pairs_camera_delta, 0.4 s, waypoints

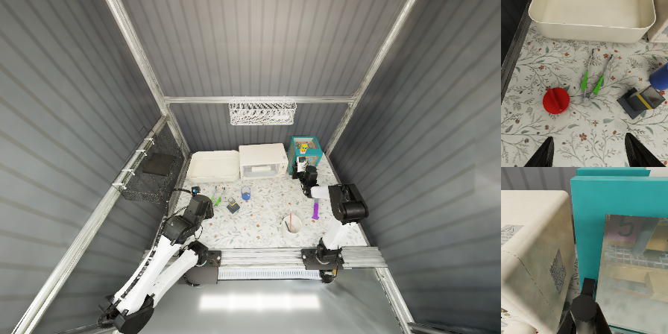R 292 -4 962, -18 -56 81, 98 -15 11, 15. L -230 192 717, -11 -8 99, 98 -15 9, 61. Camera 882, -1 -63 -77

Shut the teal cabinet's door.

R: position x=+0 y=-1 z=+1 rotation rx=+0.2 ry=+0.0 rz=+0.0 grip=-1 | L: position x=+0 y=+0 z=+0 rotation rx=-0.1 ry=-0.1 rz=-0.1 grip=-1
